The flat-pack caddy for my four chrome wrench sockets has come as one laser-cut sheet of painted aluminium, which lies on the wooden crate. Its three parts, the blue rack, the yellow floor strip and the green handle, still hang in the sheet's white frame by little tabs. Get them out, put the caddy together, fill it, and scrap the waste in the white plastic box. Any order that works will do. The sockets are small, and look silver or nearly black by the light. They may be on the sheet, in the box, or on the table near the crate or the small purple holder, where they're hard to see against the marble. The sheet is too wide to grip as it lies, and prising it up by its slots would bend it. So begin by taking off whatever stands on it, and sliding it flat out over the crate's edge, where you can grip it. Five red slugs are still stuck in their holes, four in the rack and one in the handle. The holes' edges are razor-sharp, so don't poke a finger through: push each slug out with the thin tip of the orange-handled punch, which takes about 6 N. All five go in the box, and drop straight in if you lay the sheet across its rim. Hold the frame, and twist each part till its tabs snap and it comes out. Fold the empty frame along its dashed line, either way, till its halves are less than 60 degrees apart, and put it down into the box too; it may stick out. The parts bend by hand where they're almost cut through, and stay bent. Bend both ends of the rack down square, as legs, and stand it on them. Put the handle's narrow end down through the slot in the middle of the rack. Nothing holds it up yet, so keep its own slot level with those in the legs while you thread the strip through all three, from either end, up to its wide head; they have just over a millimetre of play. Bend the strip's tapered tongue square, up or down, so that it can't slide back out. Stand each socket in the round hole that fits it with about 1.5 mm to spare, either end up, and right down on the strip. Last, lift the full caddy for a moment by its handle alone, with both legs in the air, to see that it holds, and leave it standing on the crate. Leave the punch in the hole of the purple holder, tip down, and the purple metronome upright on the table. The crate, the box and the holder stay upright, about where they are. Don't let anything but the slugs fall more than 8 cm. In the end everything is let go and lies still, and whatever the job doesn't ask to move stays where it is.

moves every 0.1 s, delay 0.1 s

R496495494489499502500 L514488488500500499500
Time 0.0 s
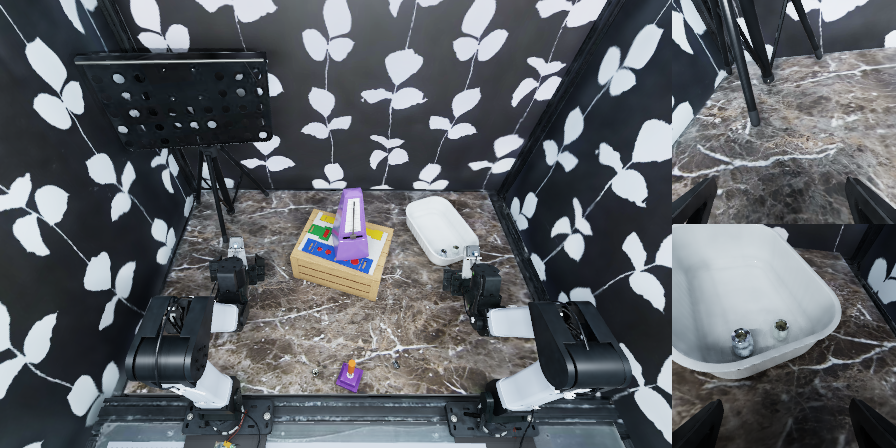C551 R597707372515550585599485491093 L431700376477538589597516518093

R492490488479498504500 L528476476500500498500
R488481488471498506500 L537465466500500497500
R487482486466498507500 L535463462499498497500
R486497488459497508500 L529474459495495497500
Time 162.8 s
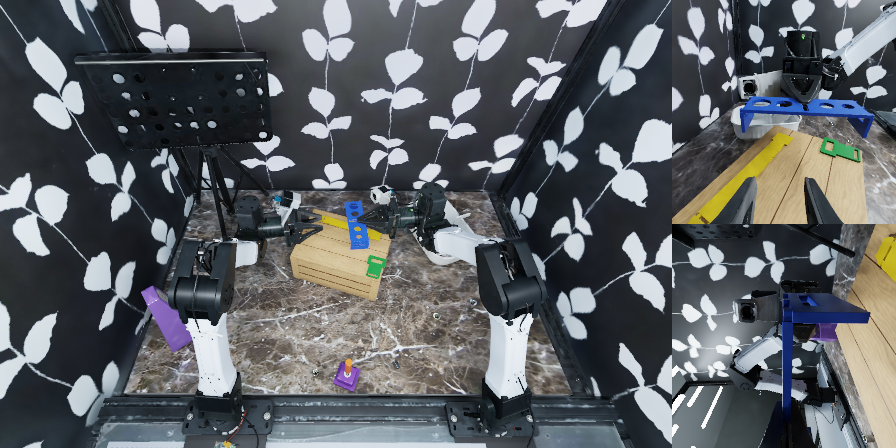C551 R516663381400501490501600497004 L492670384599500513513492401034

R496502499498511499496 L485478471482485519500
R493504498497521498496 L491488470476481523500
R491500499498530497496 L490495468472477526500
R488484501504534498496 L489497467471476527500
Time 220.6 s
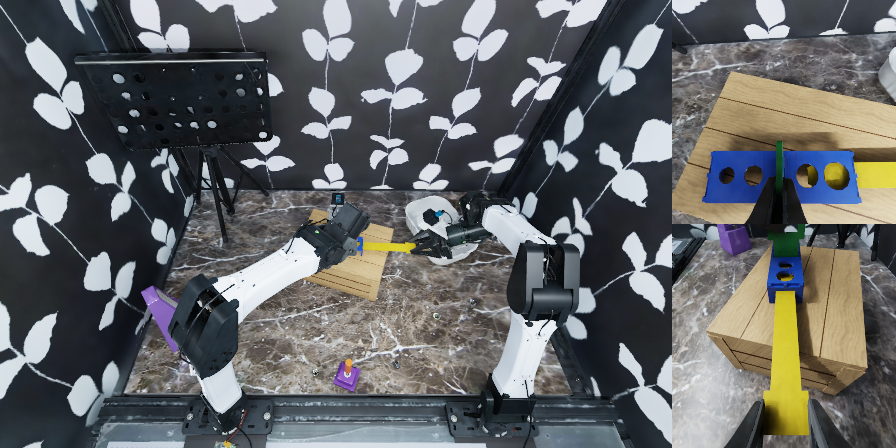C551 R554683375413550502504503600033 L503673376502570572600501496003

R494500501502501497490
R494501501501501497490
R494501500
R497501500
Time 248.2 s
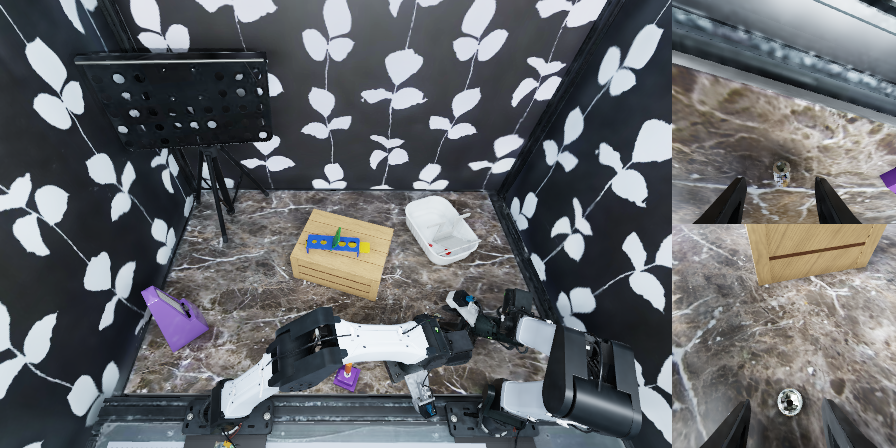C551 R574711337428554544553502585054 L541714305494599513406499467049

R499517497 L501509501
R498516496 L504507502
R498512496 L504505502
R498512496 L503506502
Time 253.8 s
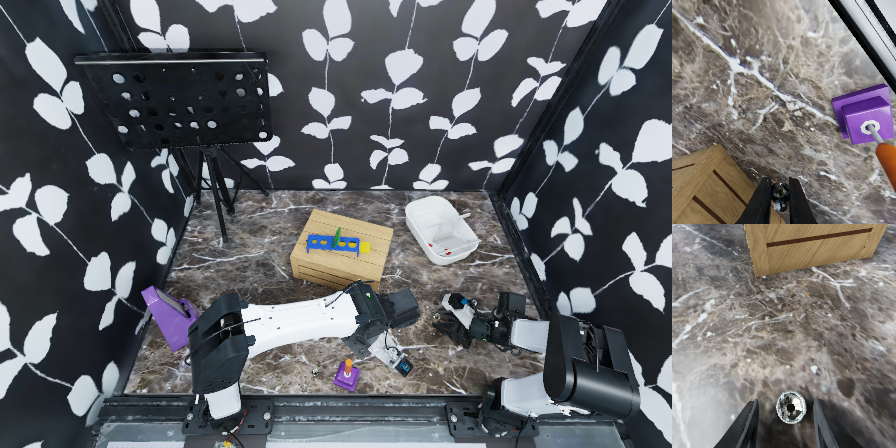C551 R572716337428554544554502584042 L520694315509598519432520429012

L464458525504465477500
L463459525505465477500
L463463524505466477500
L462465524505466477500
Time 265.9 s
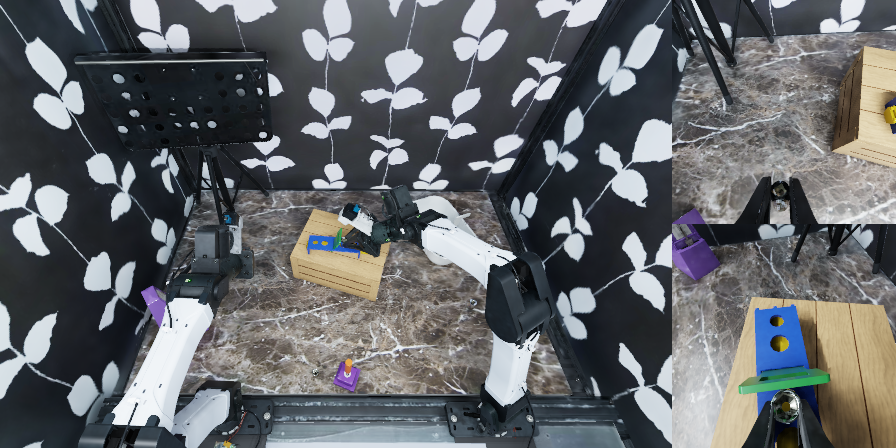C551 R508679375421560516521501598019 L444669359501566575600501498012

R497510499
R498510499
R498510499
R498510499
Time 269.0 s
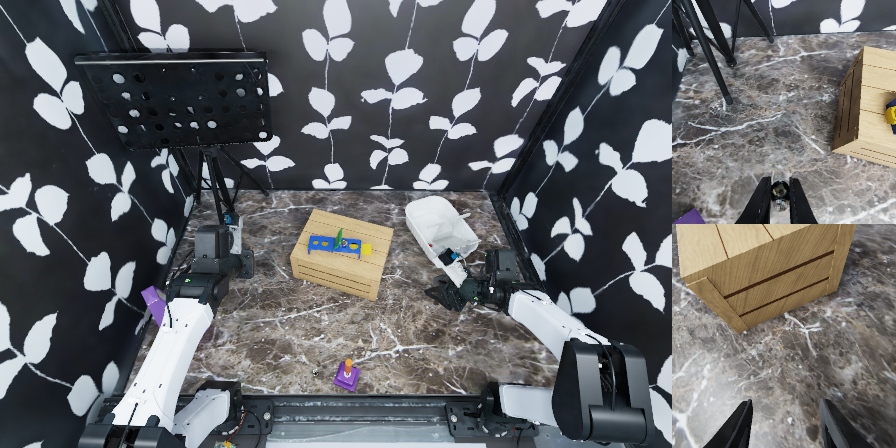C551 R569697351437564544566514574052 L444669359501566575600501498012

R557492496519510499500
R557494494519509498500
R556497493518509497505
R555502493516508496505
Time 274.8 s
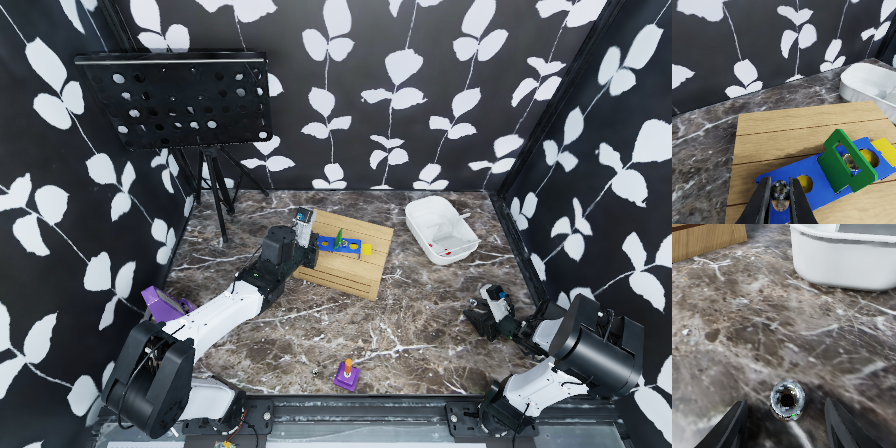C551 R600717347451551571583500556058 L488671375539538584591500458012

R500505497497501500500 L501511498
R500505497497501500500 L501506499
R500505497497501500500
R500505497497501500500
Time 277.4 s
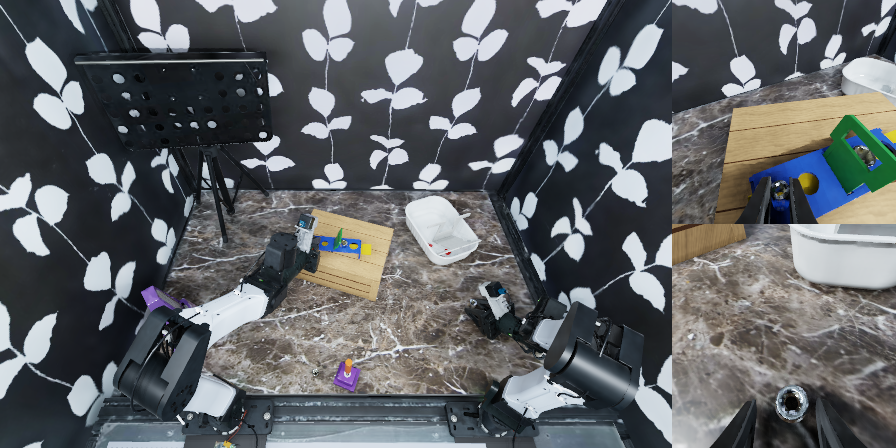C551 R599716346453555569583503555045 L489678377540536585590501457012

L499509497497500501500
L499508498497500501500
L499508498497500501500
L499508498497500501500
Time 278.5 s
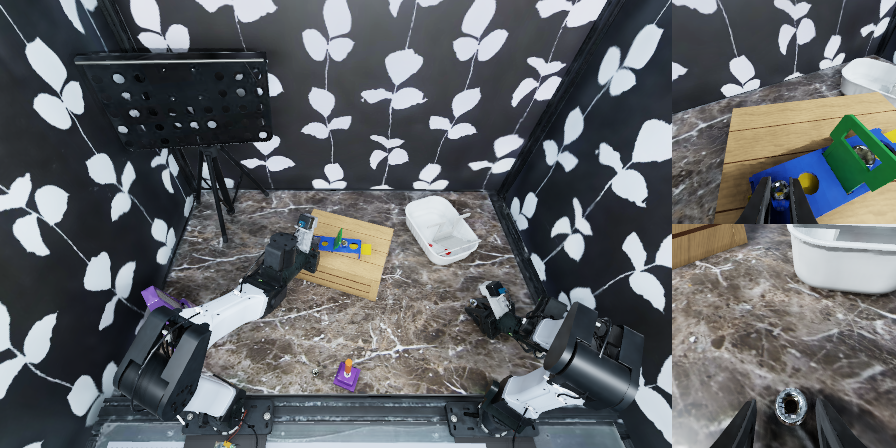C551 R599715347452554569583502556042 L489678377540536584590500457012

R502501501500500500474 L500507504
R501501501500500500481 L502507503
R500501500500500500490 L501506503
R500501500500500500491 L501500504
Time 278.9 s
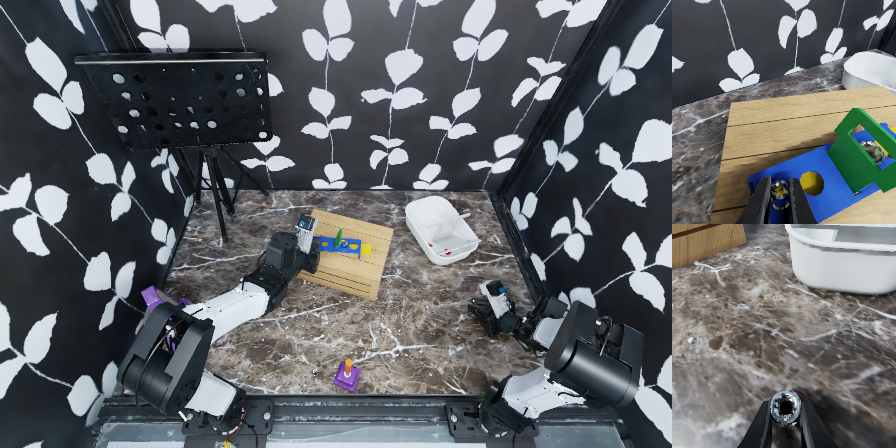C551 R600715347452554569583502556022 L489680377540538583590500457012

R500491500500500500491 L501500504501499500500
R500482500500500500491 L502501504502499499500
R497460503499504499490 L501502503506499497500
R494443505498508499490 L500502501510499496500
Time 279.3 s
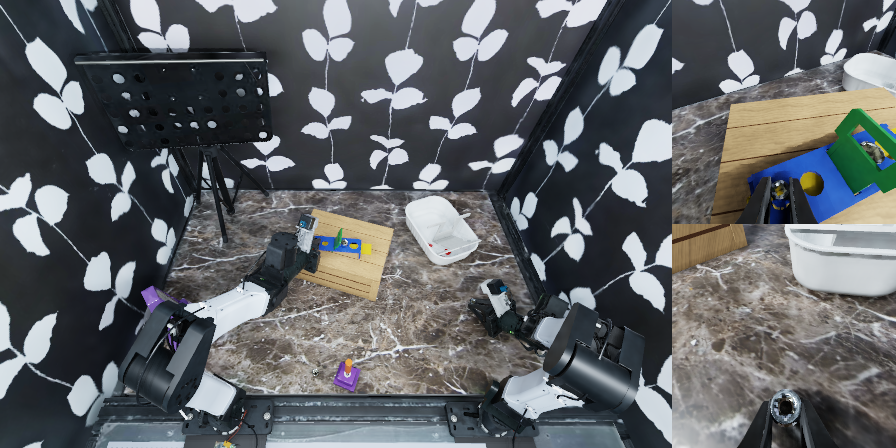C551 R600714347452554569583503556022 L489680378540537584590500457012

R488436509494517499490 L499501499512499495500
R484440511488526501490 L499500498512499495500
R484447511484533503490 L499501499508499497500
R492449513483540503490 L499503499504500498500
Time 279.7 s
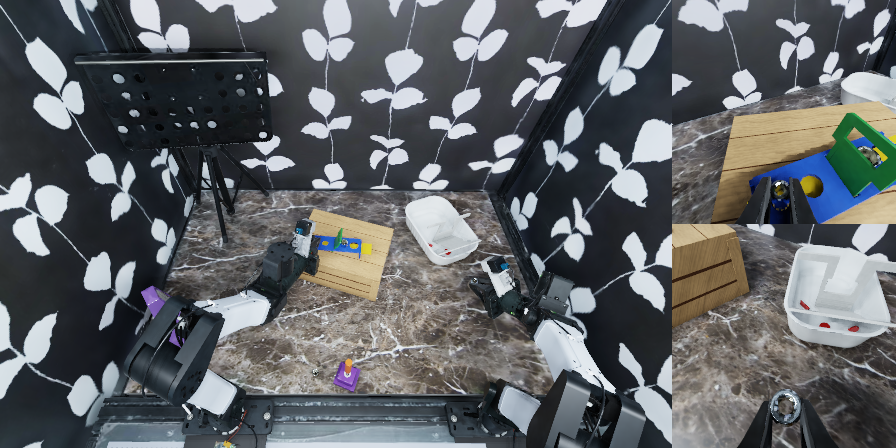C551 R593689352460554574587496550022 L489679378542523588590500457012

R499450515483544501490 L500504500
R504448515484546499490 L500504500
R513468508488538499490 L500504500
R522490501492530498490 L500505500
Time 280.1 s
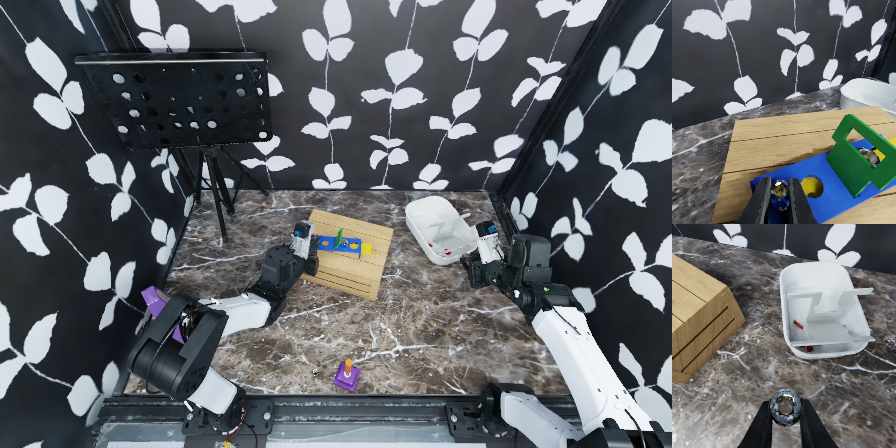C551 R583669358478564574596502527022 L489679378542519589590500457012

R526507494494521498490 L500506499
R519506496497514498490 L500506499
R514500500500510498490 L500506499
R511498502502507498490 L500506500
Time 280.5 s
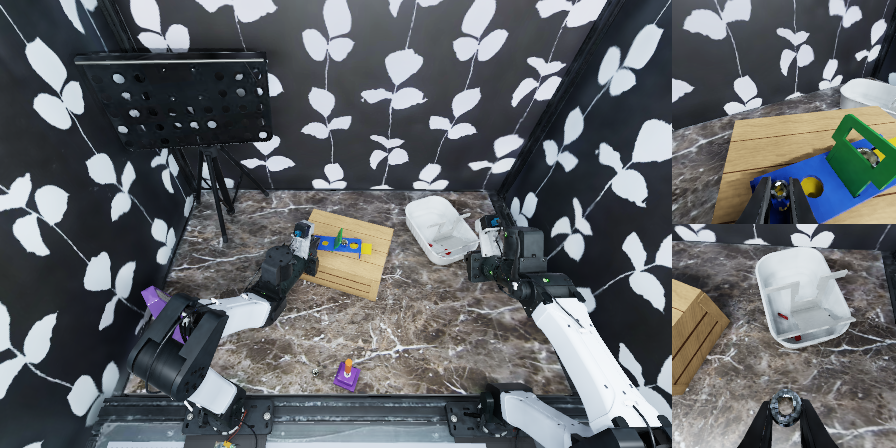C551 R586669357491570571599503510022 L489679378542519589590500457012

R508497502502505498490 L500506499
R505497502502503499490 L500506499
R502497502 L500506499
R501497502 L500506500
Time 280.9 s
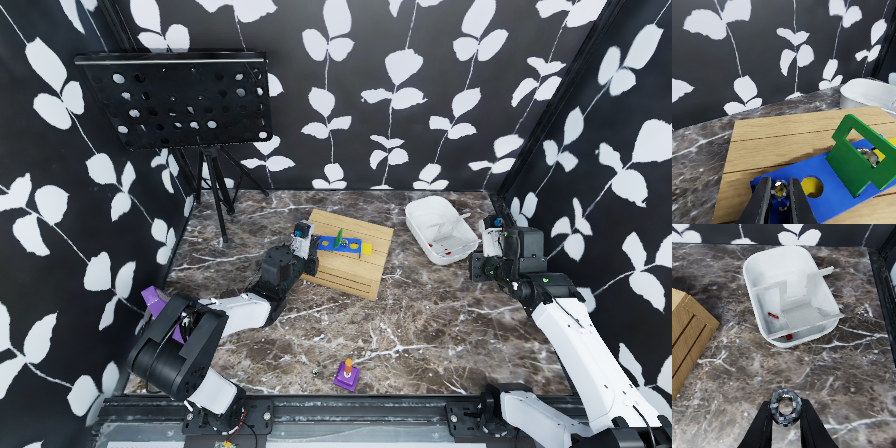C551 R588669357496570571600501505022 L489679378542519589590500457012

R500497502 L500506500
R499498501 L500506499
L500506499
L500506500
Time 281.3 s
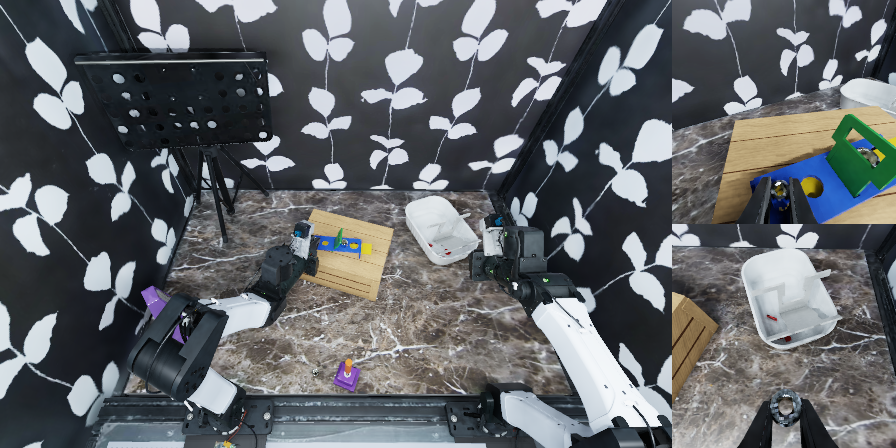C551 R588669358496569572600501504022 L489679378542519589590500457012

L500506499
L500506499
L500506499
L500506500
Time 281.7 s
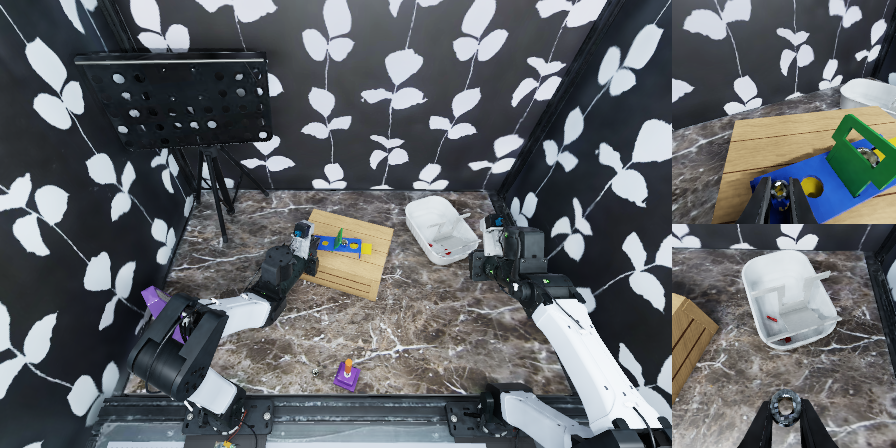C551 R588669358496569573600501504022 L489679378542519589590500457012

L500506499
R477497501499493499490 L500504500499500501519
R455493502499487499490 L500502501499500501519
R437490504498482499490 L500502501499499501512
R434487506497483499490 L498500502
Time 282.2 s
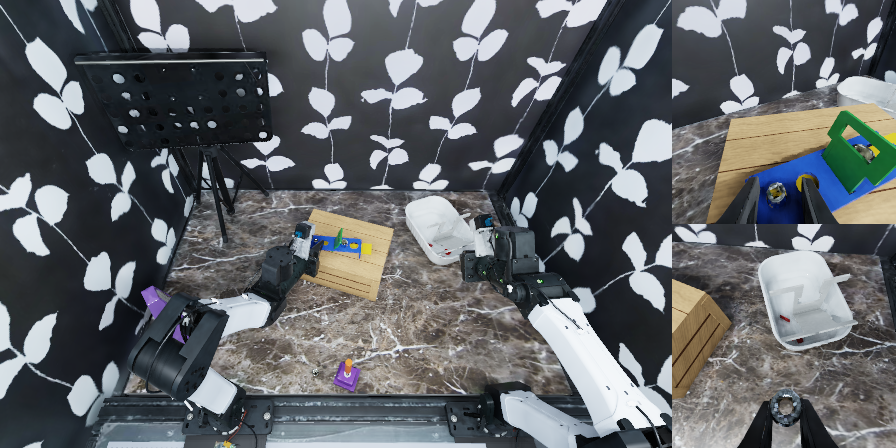C551 R583669358492569572599500511022 L489679377544520588589500455030

R437488506497484499490 L498500502
R438490504497485499490 L498500502
R439491504496485498490 L494492492
R438490504496484498490 L489484482
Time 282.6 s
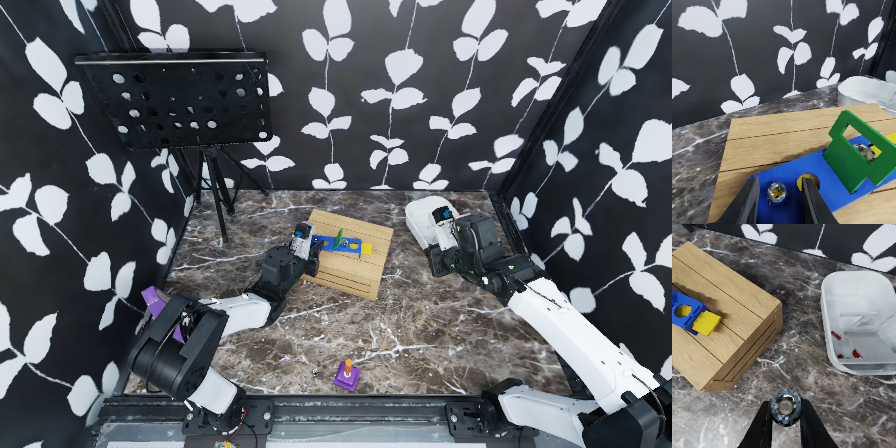C551 R560665359476570568594500534022 L489679377543520588590500456030

R437490505497484498490 L486478464498500502500
R437491503497483498490 L487472452497502503500
R437495505496484498490 L495481445494505506505
R438497508496484497490 L502490442492507508505
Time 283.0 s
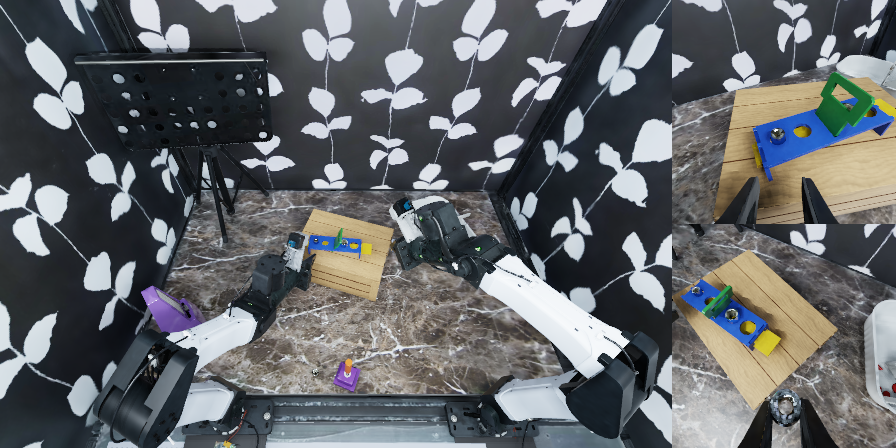C551 R536661361463571560585501552022 L484680365542532585590500455031

R450507516497488497490 L506506440488508511507
R461516522497492497490 L504517439486507513505
R472523523498496498490 L502517440486506513506
R475521524 L500516441487505512500
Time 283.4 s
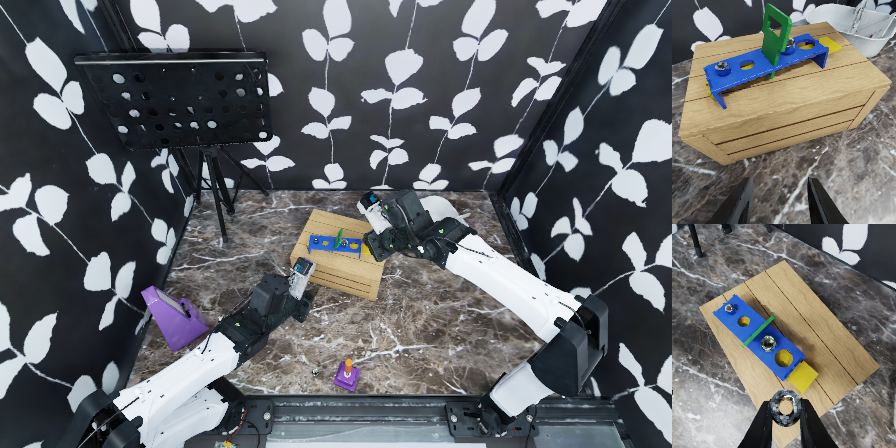C551 R522662366458573554580501561022 L486685345545551573584503446038

R481519518 L500514443487504511506
R485516514502498501490 L500513445487503509505
R489508508502498501490 L502511447487502508506
R492508505 L505507449488501506500
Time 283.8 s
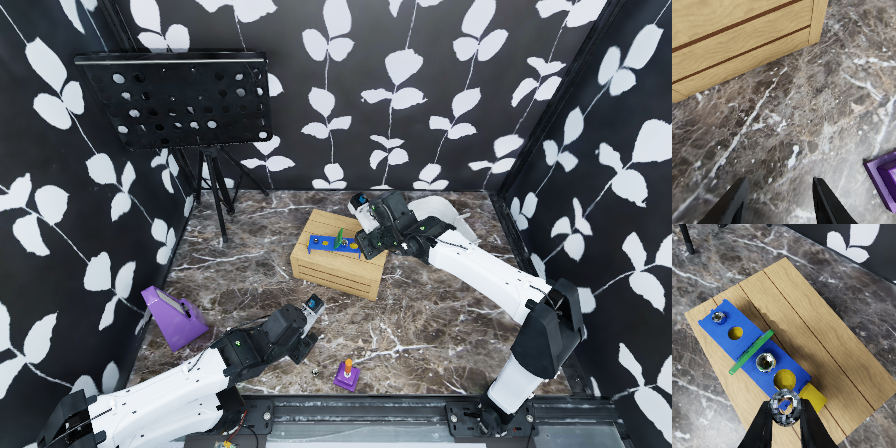C551 R517669372459574553579501561022 L486700319539577551574506433046

R495510502 L509506452488500504505
R496511501 L513505454488499502500
R496511501498498498490 L517510475493496497500
R496511500498498498490 L522513493498494491500
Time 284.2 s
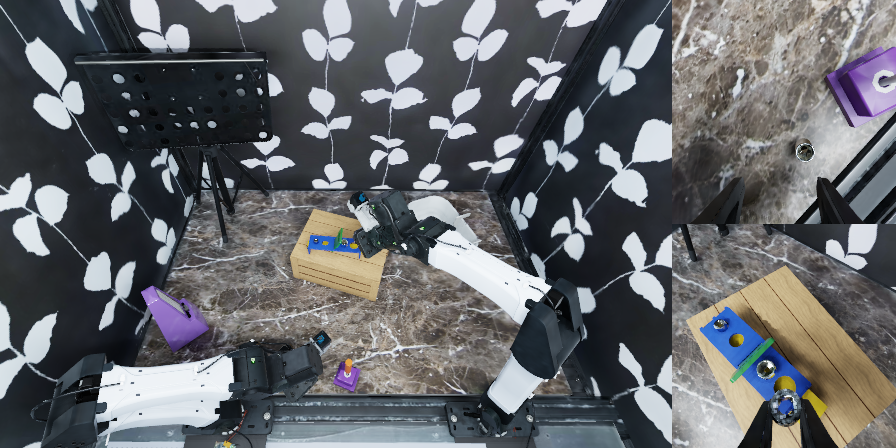C551 R516669373458572555579501561022 L483710299525591532566508425051

R497510500 L525504507502492486500
R498505500 L529493509503495484500
L536487510505497481500
L535493510505498481500
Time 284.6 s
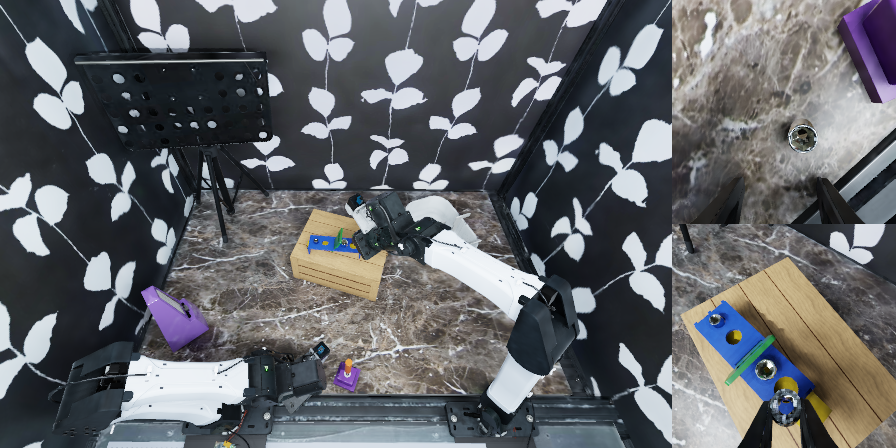C551 R516672373458574553579500562022 L480718296517594529568510427052

L531496509505498483500
L528498509504498485500
L523499508504498487500
L519502506503499490500
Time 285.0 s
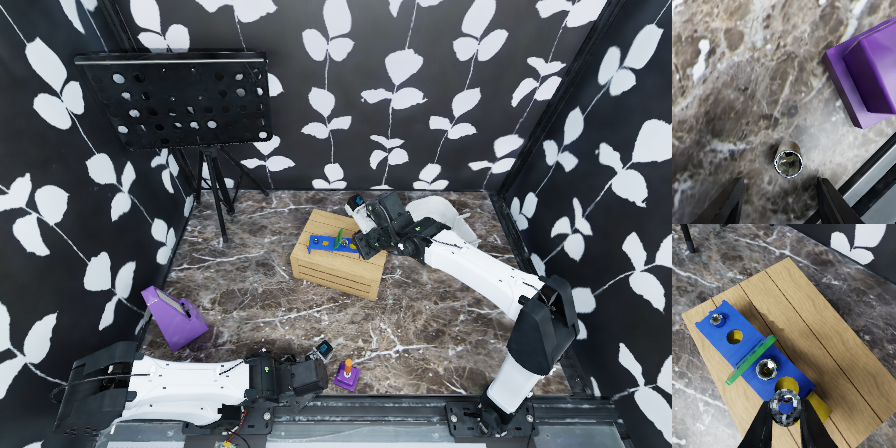C551 R515672373458574553578500562022 L485718297526592531570505428052

L514504505503499492500
L511507503502499494500
R500500500 L500500500500500500500
L500500500
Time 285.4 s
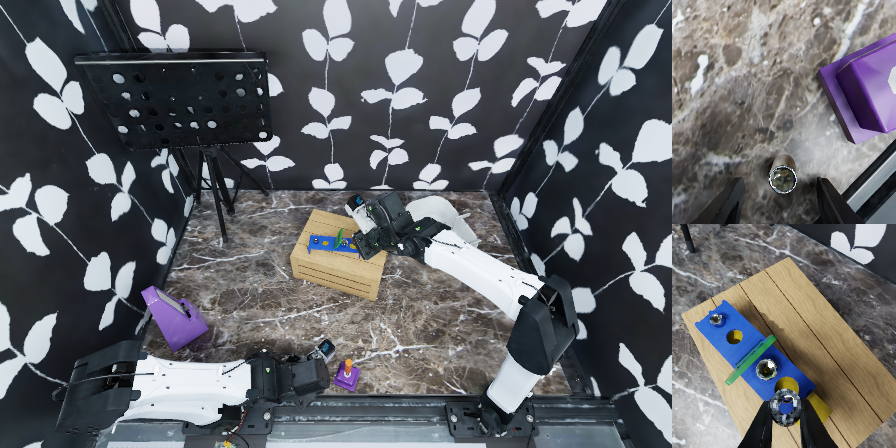C551 R515672373458574553578500562022 L487718298529590533570504429052

L498495498
L498495498
L498495498
L501495499
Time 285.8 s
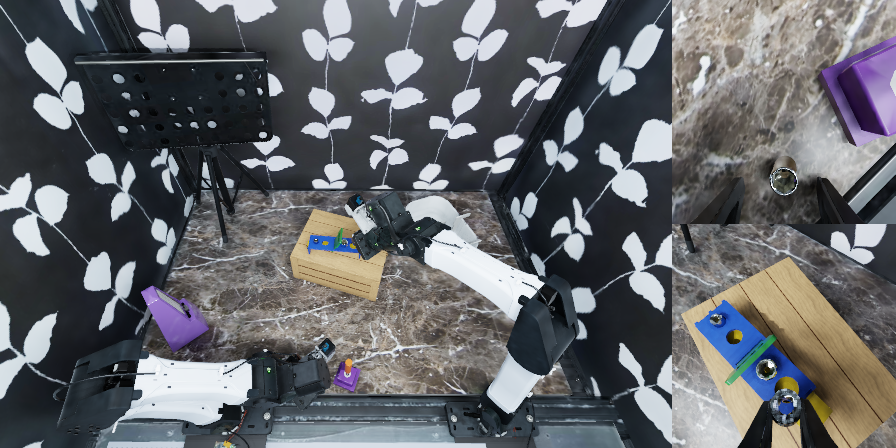C551 R515672373458574553578500562022 L487718298527590533571505429052

L502495499
L502495499
L502495499
R500506500 L505493501500501496494
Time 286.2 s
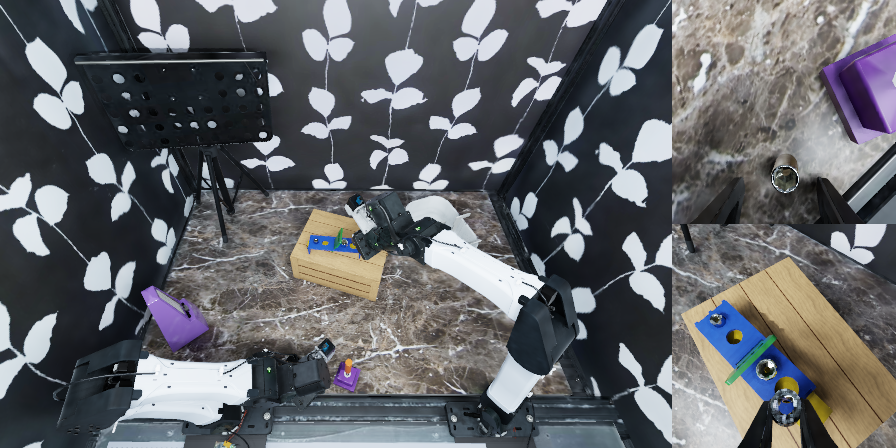C551 R515672373458574553578500562022 L486718298527591533571505429052

R501510500500499500490 L507491502500501495494
R501513499 L508491503501500494500
R501512499 L510490504501500494492
R501509500 L512488505501500492492
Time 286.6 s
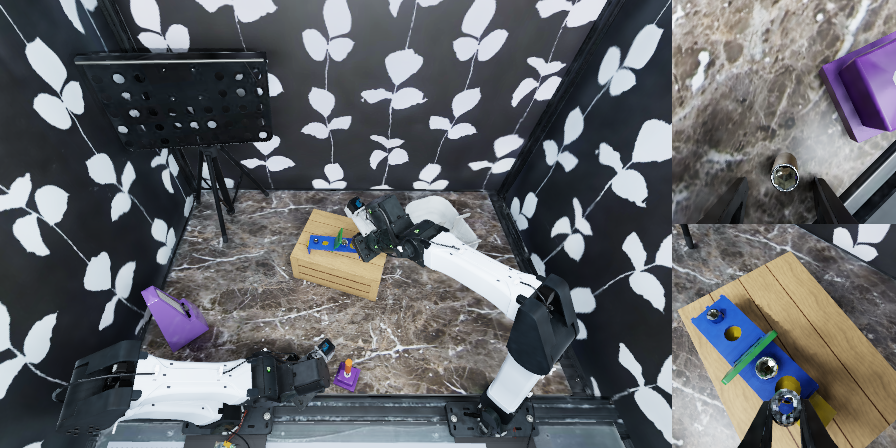C551 R515674372458574552578501563022 L486718298527591532570504429045

R501507501 L515487506502500491500
R501509500 L516487504502501491500
R501509500 L516487504502501491500
R501508500 L516487504502501491500
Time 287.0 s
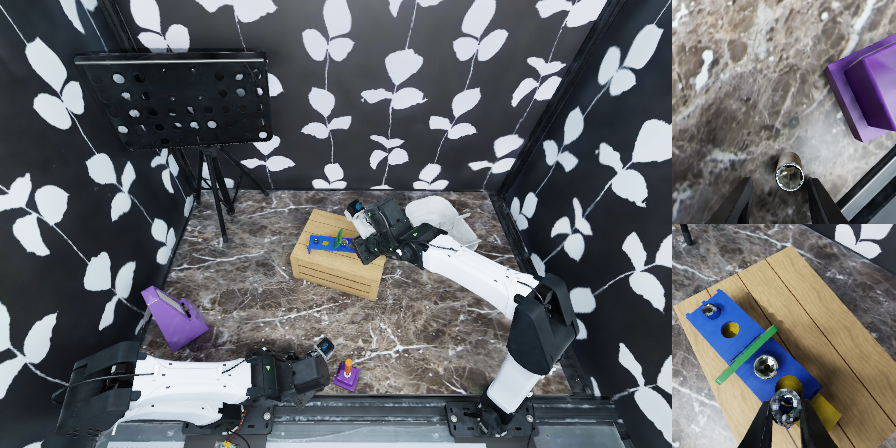C551 R515677372457574552578501563022 L486718298526591532571504429039

R502506500 L516487504502500491500
R503506499 L516487504502500490500
R503506498 L516487504502500490500
R503506498 L516488504502500491500
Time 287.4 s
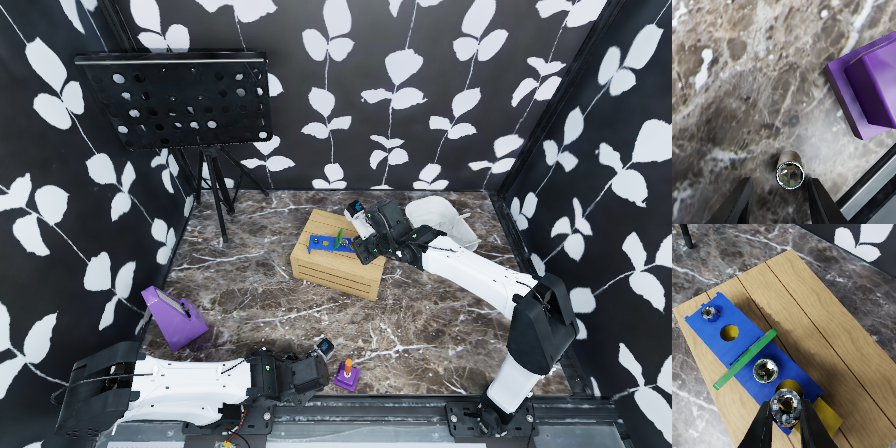C551 R515677373457573553578501563022 L486718298526591532570505429039

R503506497 L515489504502500492500
R503506497 L513491504502500493500
R503506496 L512491504502500494500
R504506496 L509493503501500496500
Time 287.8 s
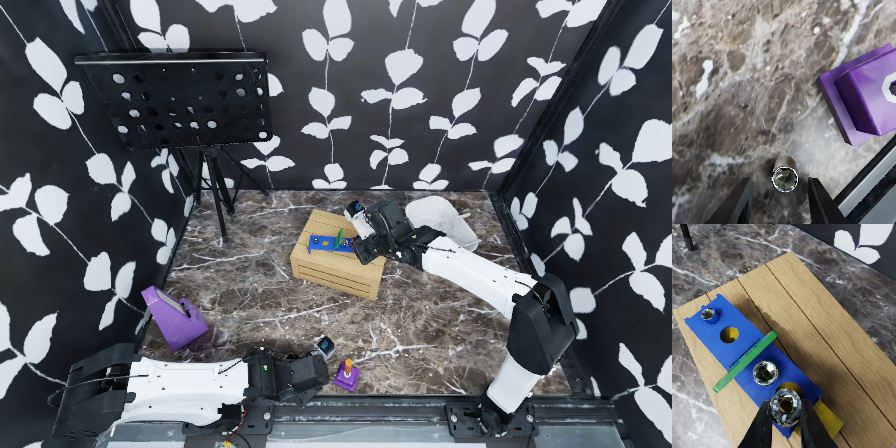C551 R515677373456572554578501563022 L488717299531590532571501429039

R504506496 L506495502
R504506496 L504496501
R503506495 L503497501
R503506495 L502498500
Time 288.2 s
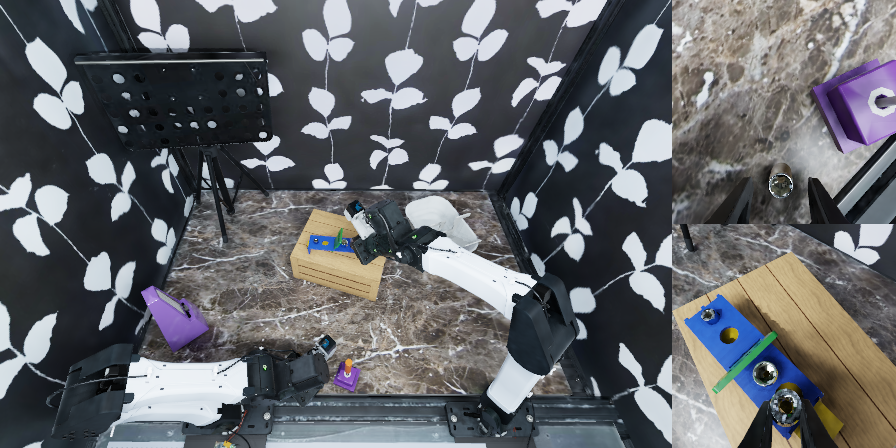C551 R514677373456572554578500563022 L489716299533589533571500429039

R503506496
R504505496
R503505496
R502504496
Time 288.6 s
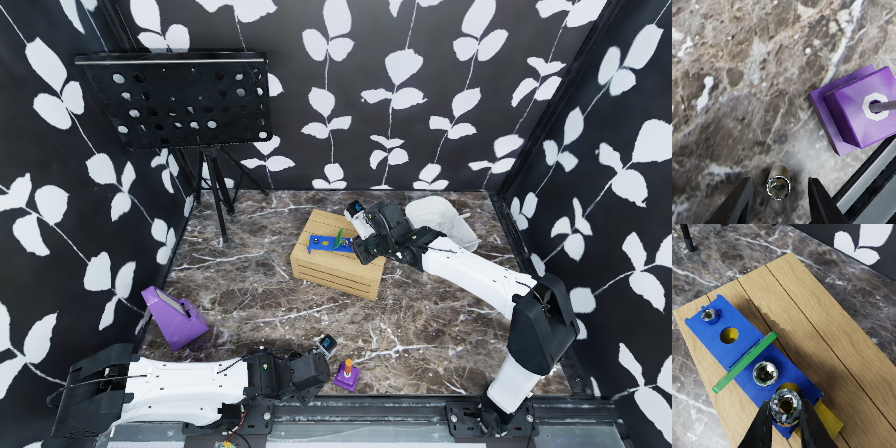C551 R515677373456572554578500563022 L490715299533588533571500429039

R502504497
R502504497
R502504498
R501504498
R501504499
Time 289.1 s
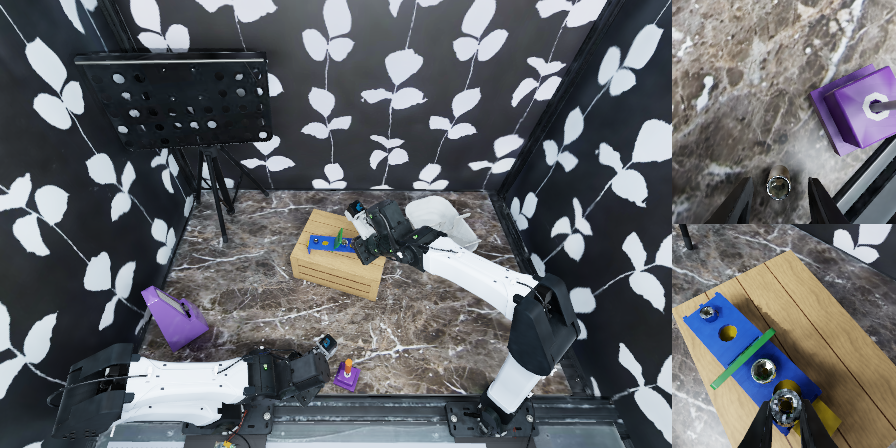C551 R515677373456572554578500563022 L490715299533588533571500429039

R501504499
R500506500 L498504500500500501500
R499508500 L498506500500500503500
R498508502 L498506500500500502486
R499508504 L499504500501500501486
R497508504 L501501501501500499477
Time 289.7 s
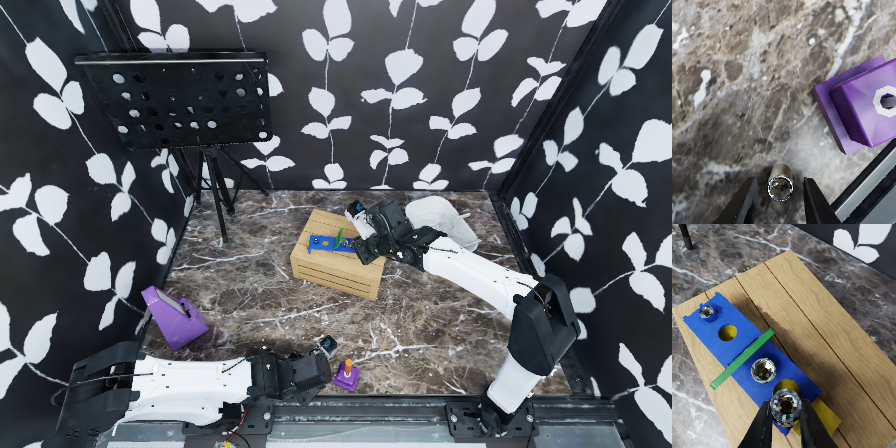C551 R515677373456572554578500563022 L489716299531590532571501429029

R495509504 L500500501501500499484
R494509505 L500500502501499499492
R495509507 L500501501501500499495
R495510508500500501490 L500492501501500499495
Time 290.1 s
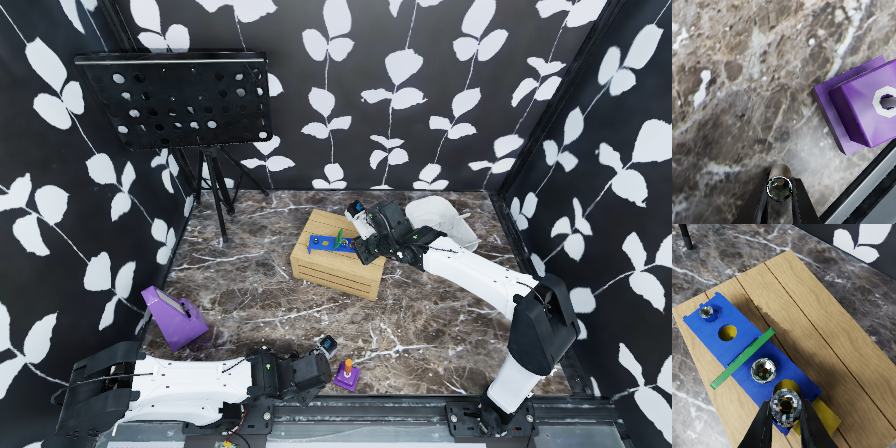C551 R515677373457572553578500563022 L489716299531589532571501429015

R494511507 L500483501501499500495
R493511506504499504490 L495471506500498500504
R494512504506499506490 L490462512500496501500
R495511503507499506490 L485464513499495502500
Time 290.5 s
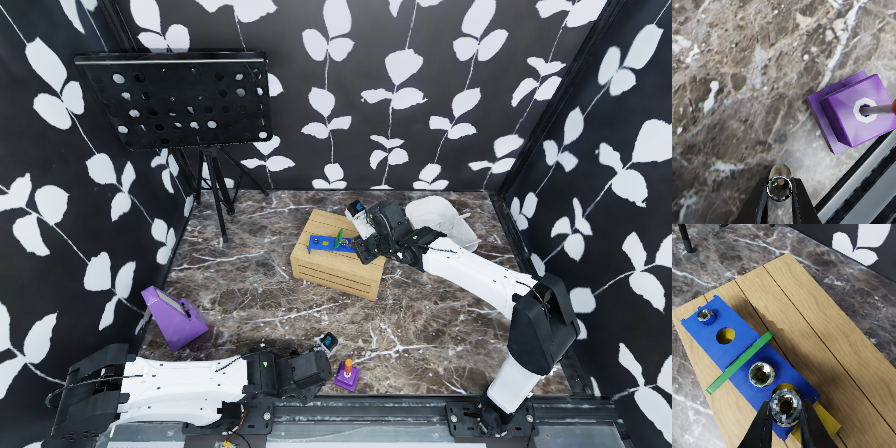C551 R515677374456571554578500563022 L490712300533589533571500429015

R497510502506500506490 L476473517497493505500
R496510501505500506490 L469483520496492507500
R497510501505500505490 L466486523495492507500
R497510501503500504490 L468484523495493506500
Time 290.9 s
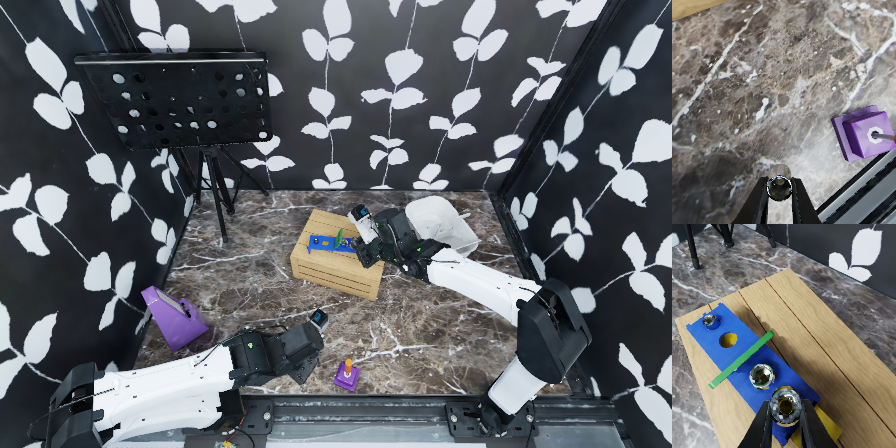C551 R515677374451563560578500563022 L486701307530588537579499438015

R497510502 L472481523495494504500
R497510502 L474481522495494503500
R497510502 L475482522494495503500
R497510501 L475483522494495503500
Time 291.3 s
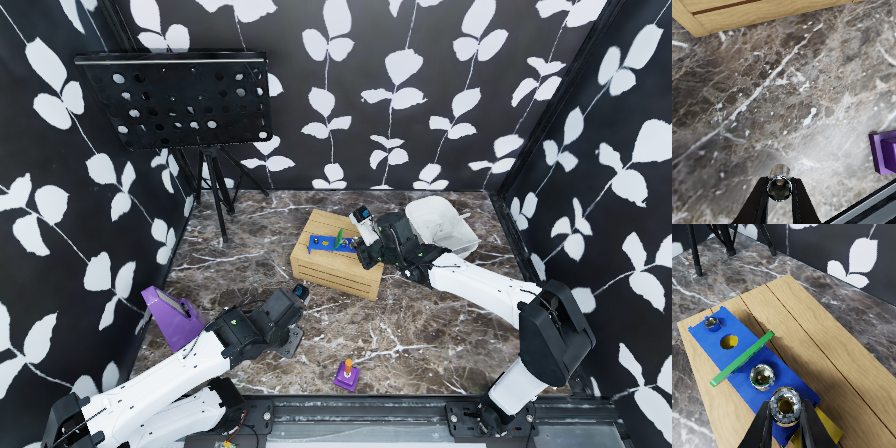C551 R515677374449559563578500563022 L476694318522589539587500451015

R497510501 L476483522494495502500
R497510502 L477482522494494502500
R497510501 L477482523494494502500
R497510501 L478480524495494501500
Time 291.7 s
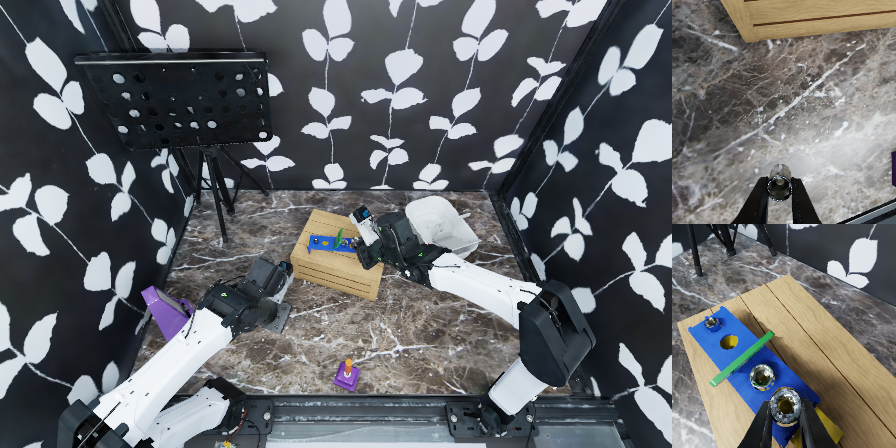C551 R515677374449559563578500563022 L467688329514592537593500463015

R497510501 L477481524495493501500
R497510501 L477482523495493501500
R497510501 L477482523495492500500
R497510501 L477482524495492500500
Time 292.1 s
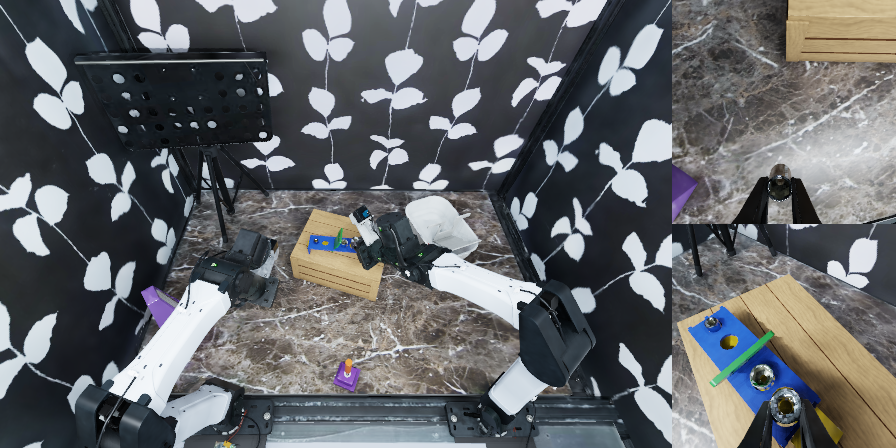C551 R515677374449559563578500563022 L458681339508593536597501475015

R497510501 L477482524494491500500
R497510501 L479484522494492500500
R497510501 L485489513495495500500
R497510501 L488492508495496500500
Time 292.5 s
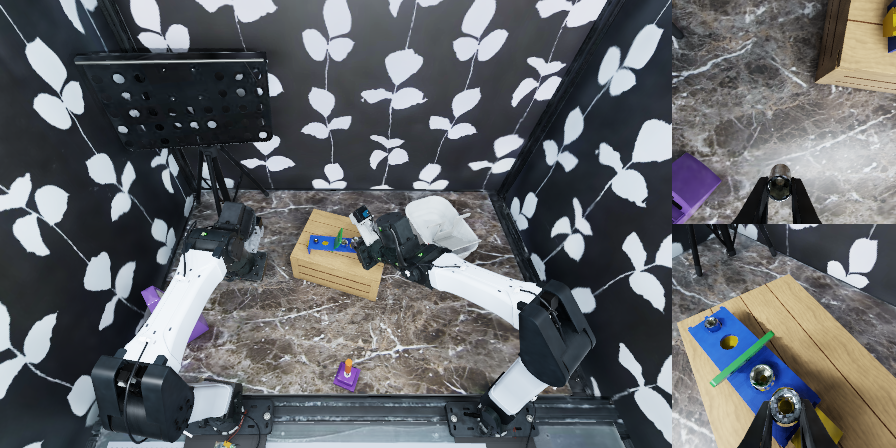C551 R515677374449559563578500563022 L451675350504594535599501486015

R497510501 L489493506495496500500
R497510501 L489493509496495500500
R497510501 L490494508496496499500
R497510501 L492496505496496499500
